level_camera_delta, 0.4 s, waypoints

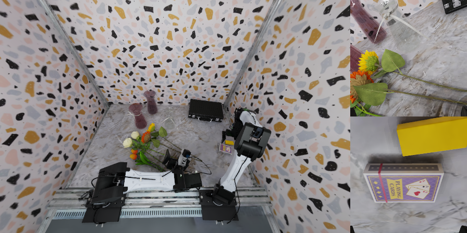R 399 712 362, -10 95 -30, 95 0 -32, 98. L 17 647 260, -7 29 95, 91 42 -6, 98. Camera 793, 2 76 64, 100 -2 0

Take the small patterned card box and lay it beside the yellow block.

R501494504503500499501 L500500500500500500501
